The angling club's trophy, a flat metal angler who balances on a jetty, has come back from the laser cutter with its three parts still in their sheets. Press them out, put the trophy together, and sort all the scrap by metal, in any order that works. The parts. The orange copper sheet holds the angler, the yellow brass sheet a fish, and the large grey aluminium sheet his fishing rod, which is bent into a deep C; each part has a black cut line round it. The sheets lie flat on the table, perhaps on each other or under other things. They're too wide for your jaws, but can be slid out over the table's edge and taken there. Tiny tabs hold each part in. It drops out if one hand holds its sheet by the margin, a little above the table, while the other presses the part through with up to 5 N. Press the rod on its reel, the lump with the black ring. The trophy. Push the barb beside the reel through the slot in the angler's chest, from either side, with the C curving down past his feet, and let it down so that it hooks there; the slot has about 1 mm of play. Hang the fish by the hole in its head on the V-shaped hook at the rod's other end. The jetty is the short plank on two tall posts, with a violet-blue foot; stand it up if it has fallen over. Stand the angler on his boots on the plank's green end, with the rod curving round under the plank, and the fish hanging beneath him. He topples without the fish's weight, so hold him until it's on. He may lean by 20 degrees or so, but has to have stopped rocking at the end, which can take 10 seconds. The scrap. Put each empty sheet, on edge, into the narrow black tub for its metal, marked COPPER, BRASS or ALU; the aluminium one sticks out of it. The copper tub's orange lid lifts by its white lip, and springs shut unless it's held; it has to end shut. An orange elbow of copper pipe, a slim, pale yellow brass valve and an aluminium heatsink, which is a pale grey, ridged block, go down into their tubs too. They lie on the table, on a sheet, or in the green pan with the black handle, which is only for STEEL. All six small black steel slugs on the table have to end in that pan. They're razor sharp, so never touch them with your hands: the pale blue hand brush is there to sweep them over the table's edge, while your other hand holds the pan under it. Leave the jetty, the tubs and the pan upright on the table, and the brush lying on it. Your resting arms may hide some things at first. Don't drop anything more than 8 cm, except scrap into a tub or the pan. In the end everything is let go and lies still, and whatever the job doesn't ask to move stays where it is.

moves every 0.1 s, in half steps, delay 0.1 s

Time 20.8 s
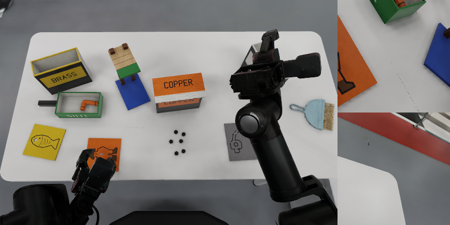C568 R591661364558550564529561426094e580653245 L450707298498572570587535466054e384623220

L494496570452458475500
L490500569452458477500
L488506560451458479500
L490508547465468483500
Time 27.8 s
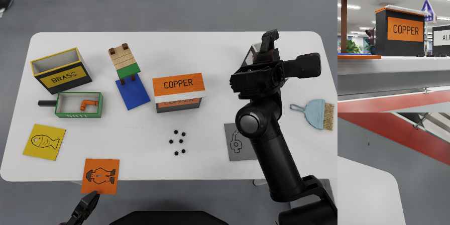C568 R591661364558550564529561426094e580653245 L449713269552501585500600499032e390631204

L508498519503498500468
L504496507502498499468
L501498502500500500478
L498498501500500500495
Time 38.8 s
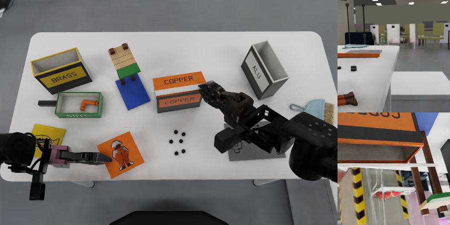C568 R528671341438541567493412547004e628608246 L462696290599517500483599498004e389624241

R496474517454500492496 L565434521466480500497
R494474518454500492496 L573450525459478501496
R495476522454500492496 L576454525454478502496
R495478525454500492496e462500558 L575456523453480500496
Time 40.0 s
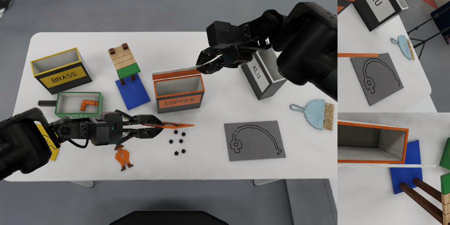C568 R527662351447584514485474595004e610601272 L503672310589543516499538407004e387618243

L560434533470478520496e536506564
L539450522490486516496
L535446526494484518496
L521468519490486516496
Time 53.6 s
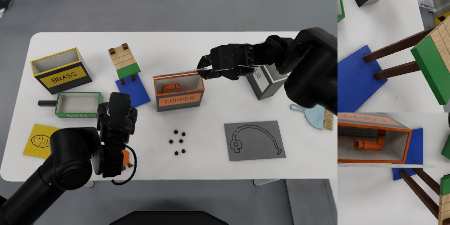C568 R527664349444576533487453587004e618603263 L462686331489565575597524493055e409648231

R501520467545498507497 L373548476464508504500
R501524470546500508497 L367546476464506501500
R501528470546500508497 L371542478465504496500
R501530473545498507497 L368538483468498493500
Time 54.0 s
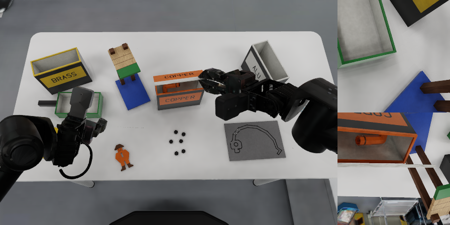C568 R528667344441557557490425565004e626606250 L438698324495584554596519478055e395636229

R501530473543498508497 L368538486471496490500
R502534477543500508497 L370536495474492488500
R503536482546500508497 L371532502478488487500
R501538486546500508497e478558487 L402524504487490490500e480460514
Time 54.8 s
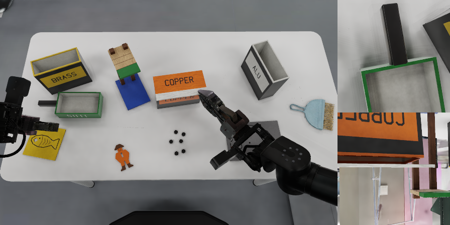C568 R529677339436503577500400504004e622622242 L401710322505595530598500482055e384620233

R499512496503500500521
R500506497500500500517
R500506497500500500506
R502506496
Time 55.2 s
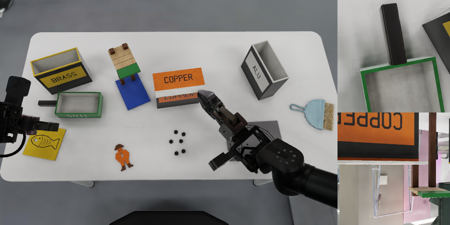C568 R529678339436499577501400500023e621625243 L401709322505595530598500482055e384620233

R500506497
R500504497
hold
hold
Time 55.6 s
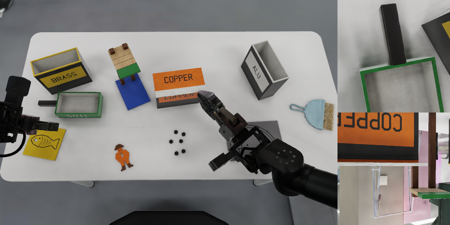C568 R529678339436499577501400500023e620625243 L401709322505595530598500482055e384620233

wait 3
L501506504
L501510507
L501510507
L499510508
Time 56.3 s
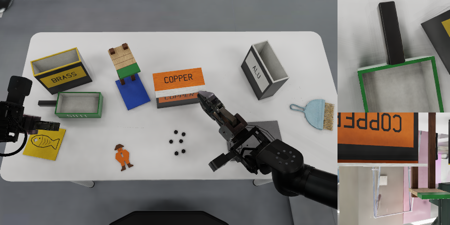C568 R529678339436499577501400500023e620625243 L401711323505595530598500482055e385621234

L499512508
L501510507
L501510504
L501512504
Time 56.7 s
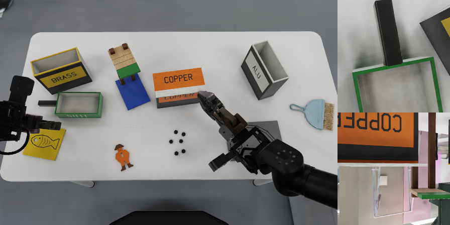C568 R529678339436499577501400500023e620625243 L401713324505595530598500482055e386622235

L500514503
L498514501
L498514501
L500500500
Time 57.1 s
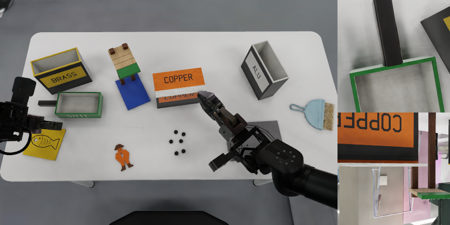C568 R529678339436499577501400500023e620625243 L401715325505595531598500482055e387623235

L500500500
hold
hold
hold
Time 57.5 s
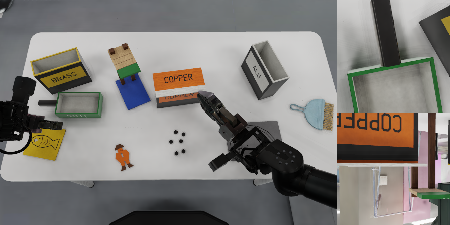C568 R529678339436499577501400500023e621625242 L402715325505595531598500482056e387623235

hold
R517500480 L497502487
R532500460 L495504475
R540504451 L492506462
R535502452 L491506452
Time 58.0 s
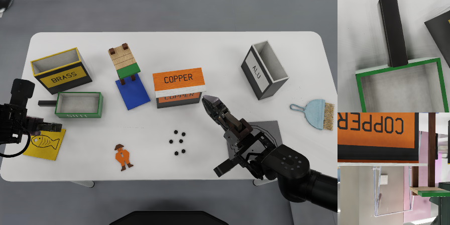C568 R533678334436499577501400499023e623623240 L401715323506595531598500482056e385621233

R519502473 L488506439
R505502493 L489506434
L489506428
L489506428
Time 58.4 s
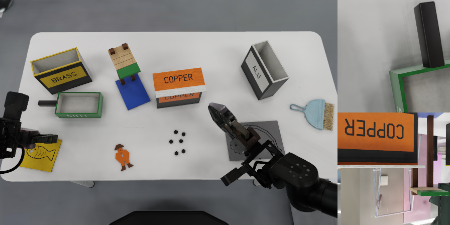C568 R537679329437500577500400500023e626620237 L399715312506595532598500483056e380614225

L489506428
L489508428
L490508435
L491510437
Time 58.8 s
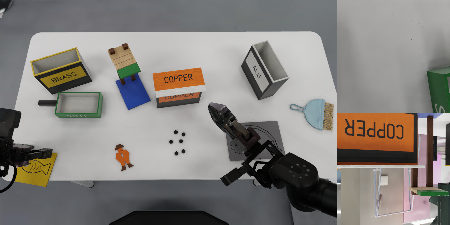C568 R537679329436500577500400500023e626620237 L397714301506594533599500483056e375596222

L494488450495504504500
L502464465495502504500
L512452495506516526476
L521454509514528548476
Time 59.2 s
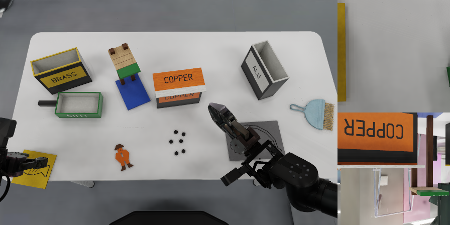C568 R537679329436500577500400500023e626620237 L395710294501595532598506480053e376577231

L540468495517532548482
L541476489520534549493
L537486469522536547500
L534488463523536543500
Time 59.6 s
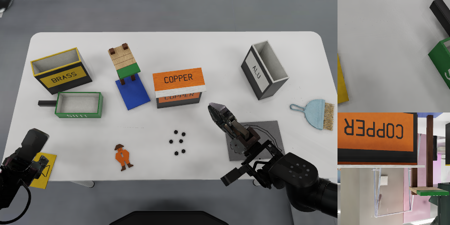C568 R537679329436500577500400500023e626620237 L399702295474583549580547463033e376579232

L526494441526536541500
L522494429532536538500
L511500399531534537500
L502500381531530534500
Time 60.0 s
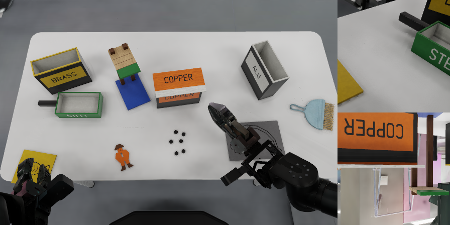C568 R537679329436500577500400500023e626620237 L403698286468556577548579462033e375594222

L484516372530522532500
L473528371531516531500
L463558400532506535500
L457584434534500540500e612632356
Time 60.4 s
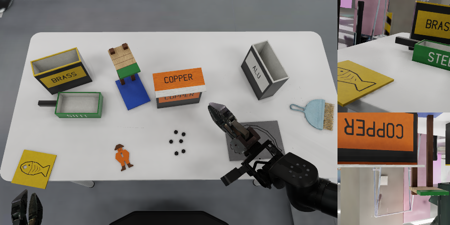C568 R537679329436500577500400500023e626620237 L400700264472524593521596481033e381609198

L469574485528494534500e611624412
L472558513519488526500
L488524526513496512500
L495506510
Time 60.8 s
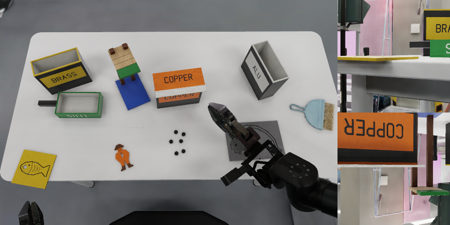C568 R537679329436500577500400500023e626620237 L395713260466501594501600499033e399630181

hold
hold
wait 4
L512502511
L525502521
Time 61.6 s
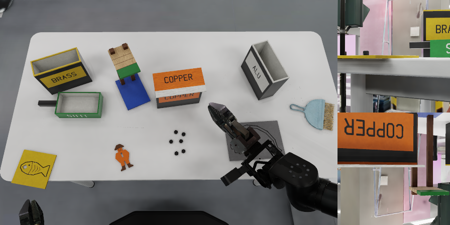C568 R537679329436500577500400500023e626620237 L395713261466500594499600500033e400632181

L533504533500498497500
L532504538e529522488
L517500538e527518488
L493498529
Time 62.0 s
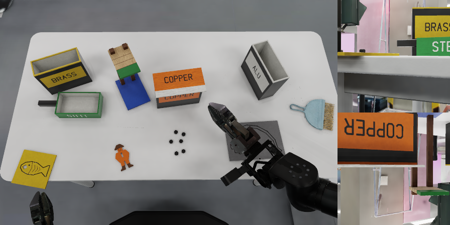C568 R537679329436500577500400500023e626620237 L401714267466500594501600500033e403635181

L488498526
L491498526
L494498518501498502467
L496498508501498502467e507504496
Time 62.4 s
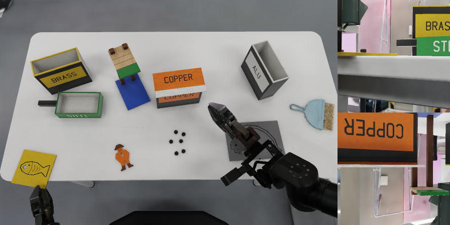C568 R537679329436500577500400500023e626620237 L400714272466500594501600500028e404636182

L498500501500500500477
L496502498500500500495
hold
hold
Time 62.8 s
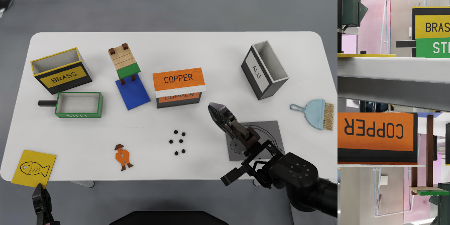C568 R537679329436500577500400500023e626620237 L400713273466499594500600501004e405636181

hold
L497502490
L495502478
L495502470
L495502470
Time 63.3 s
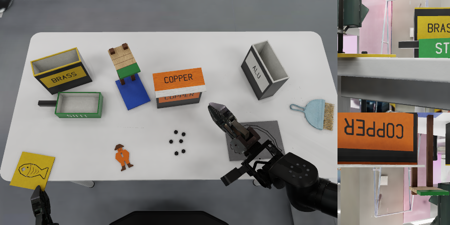C568 R537679329436500577500400500023e626620237 L399714270465499594500600501004e405636181

L497502481497500500518
L499502493497500500518e507498486
L502500499500500500515e509500489
L500498497500500500507
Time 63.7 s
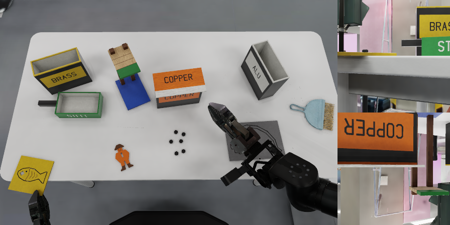C568 R537679329436500577500400500023e626620237 L399714267465500594500600500017e405635179

hold
hold
hold
hold
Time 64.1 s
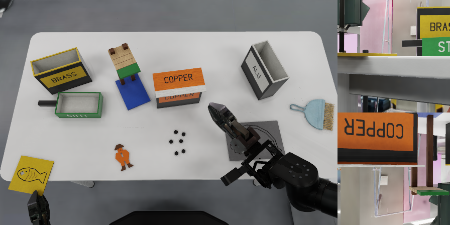C568 R537679329436500577500400500023e626620237 L398714267465500594500600500021e405635178

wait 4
L486500509
L472500516
L463498521
L463498521501498502500
L478498514503498500478e503504500
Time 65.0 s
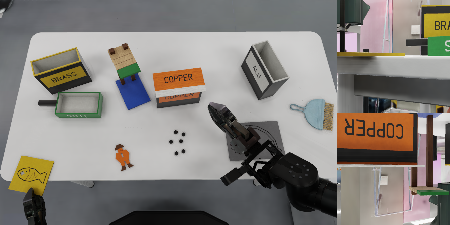C568 R537679329436500577500400500023e626620237 L394714270465501594500600500022e404634179

L492498506502500499478e505502496
L497500500500500500486
hold
hold
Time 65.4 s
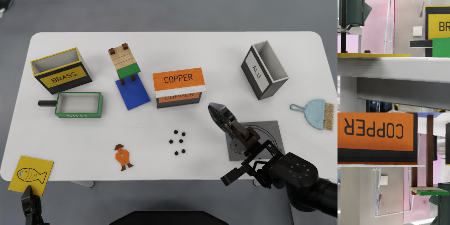C568 R537679329436500577500400500023e626621237 L392713271465500594500600500004e404634179

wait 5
R476506494490502503476 L500478500
R451512489479502510476 L500458500
R411516475466500518485 L511440509500508500496
R390526469453502522500 L520436517500518500496
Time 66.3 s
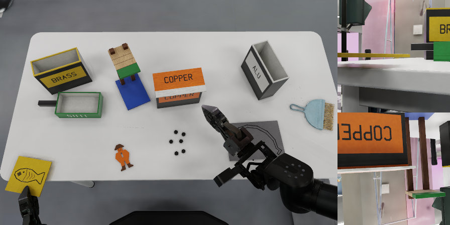C568 R530681328437506578505401511000e624623238 L392709271466502594501600499004e401630179

R373522461446500522500 L550460534499542498496
R371520459444500521500 L574486547496562498496
R373514458446498520500e449554511 L581494549493570501496
R373516455443496516500e441556513 L581494549494572502496
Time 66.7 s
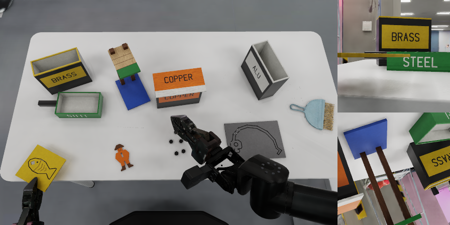C568 R504687320436527571519415550000e616631242 L403704278499505600501600495004e389620186

R378514454441496513500 L585492551494572502496
R375508451441494513500 L585494551495570504496
R378502448441492511500 L585488551495568504496
R382502450440492509500 L582486551497566505496
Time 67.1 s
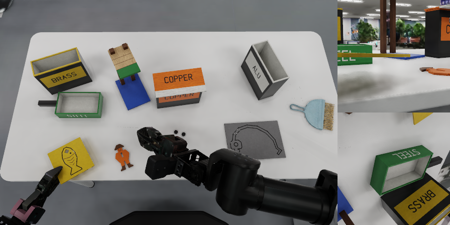C568 R478692309430550550523449583000e601642247 L422704286550512586495599489004e381615202

R388500451440492506500 L563482544500550506496
R392498450441492505500 L542480538501532504496
R418496462456496503500e408520518 L524486519501516502496
R445498475469498500500e430512510 L506490510
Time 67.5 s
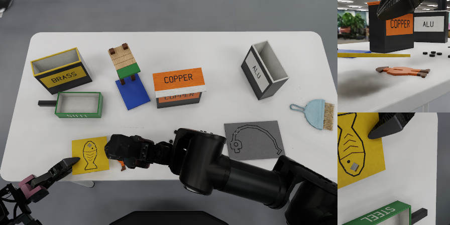C568 R455692296425563520518490598000e581648254 L434702292574517565487599489004e381616211

R477504488484500500500 L503496503
R494502500 L503494503
R504506502 L503494503
R504506502 L504494505
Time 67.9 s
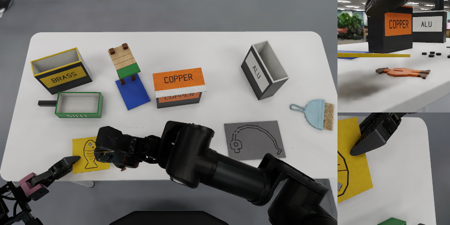C568 R450691294424564513517500599000e574649255 L434702293575517564487599489004e381616211

R504506502 L503494503
R504506502 L504496502
R503504500 L503496500
hold
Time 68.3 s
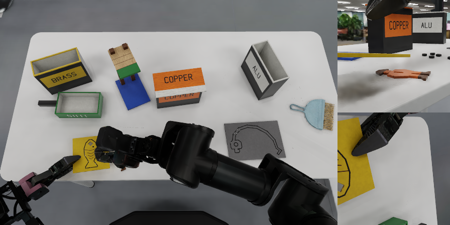C568 R450692294424564513517500599000e574649255 L434702293575517564487599490004e381616211

hold
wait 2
R488514502
R475526505
R469534500
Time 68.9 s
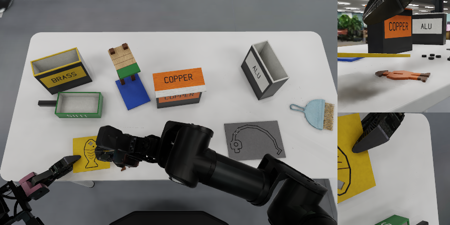C568 R449694295425564514518500598000e573649254 L435701293575516564488599490004e381616211

R467536501
R476530499
R486522496
R493518498e498492513
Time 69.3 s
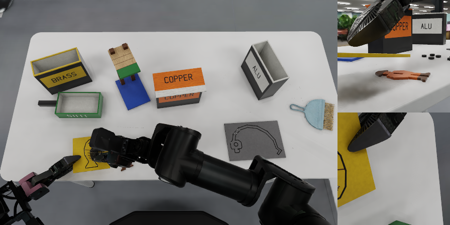C568 R444700296425564514518500598000e568650254 L435701293575516564487599490004e381616211

R496518495e500492513
R502520499
R502520499
R499510498
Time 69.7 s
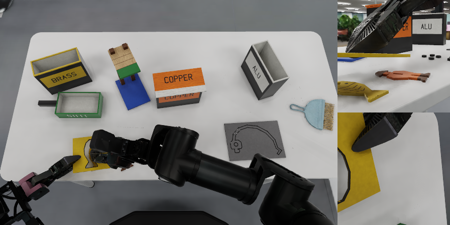C568 R443704296424564514518500598000e568649256 L435701293575516564488599490004e381616211

R500506497
R500506494
R500506494
R500506494
R500504494
R502504496
R500504497
R500504497
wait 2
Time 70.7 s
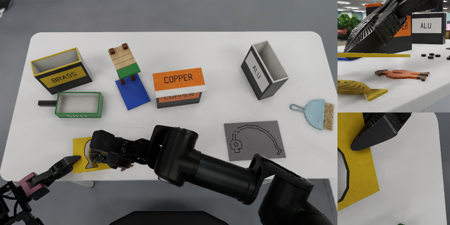C568 R443704296424564514518500598000e568649256 L435701293575516564487599489004e381616211

R502478499
R502454499
R531452518517486501540
R561458538535472504540
R597494547546462498537
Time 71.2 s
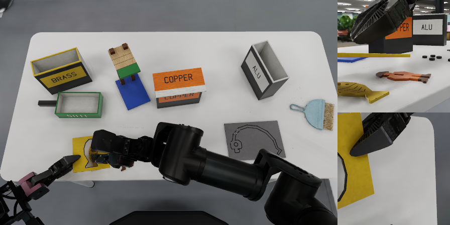C568 R448698296423563512510493599017e574646258 L434701293575516564488599490004e380616211

R606510542553454497519
R617518540555454493508 L500482503
R620520537552456490500 L500460506
R618512534552454490500 L496464548503498513496
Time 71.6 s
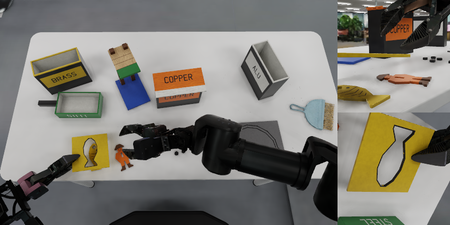C568 R470700304421561510477457587044e595635262 L434698294575516565488599490004e380614212

R622510536552454487500 L497480583505496525496
R625506536551454486500 L495470612501490517496
R623502535549454487500 L493462621496488511496
R625500536545454485500 L491446617484484500496
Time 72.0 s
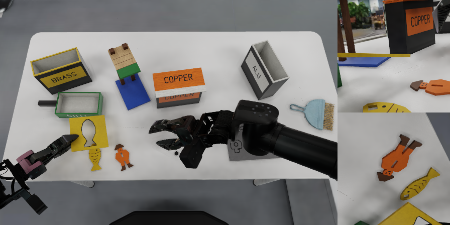C568 R495703309424565505446433551045e607624263 L433694312568527568475596488004e378609216

R626500535543454482500e527460501 L489432611474482491496
R625496536540456482500e521464503 L487416600465482480496
R623492537535458483500 L481406595460480474496
R622488539532456479500 L470400583456482469496
